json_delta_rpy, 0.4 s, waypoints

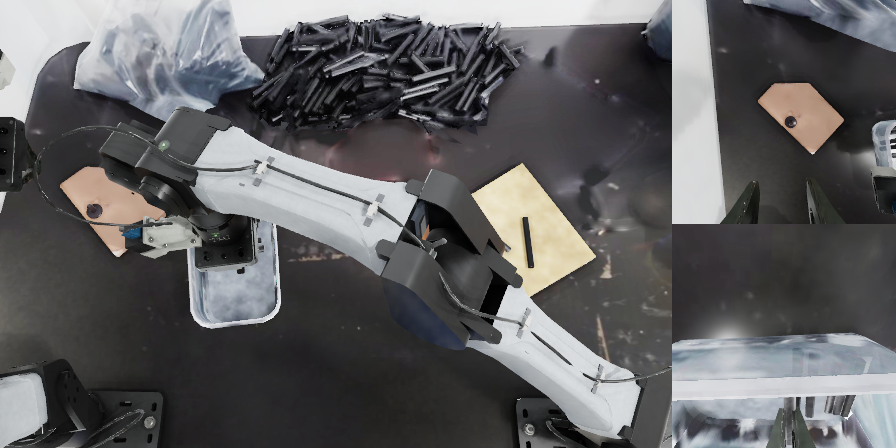R 211 131 34, 1 -2 -100, 99 14 1, 6. L 251 348 176, 32 0 -95, -1 -100 0, 34. Camera -31 -12 706, 38 3 -92, 2 -100 -2

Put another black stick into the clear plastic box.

{"right": {"position": {"x": -5.0, "y": 1.2, "z": -10.1}, "rotation": {"roll": 0.6, "pitch": 0.3, "yaw": -0.5}, "grip": 0.00}, "left": {"rotation": {"roll": 0.1, "pitch": 0.0, "yaw": -0.2}}}
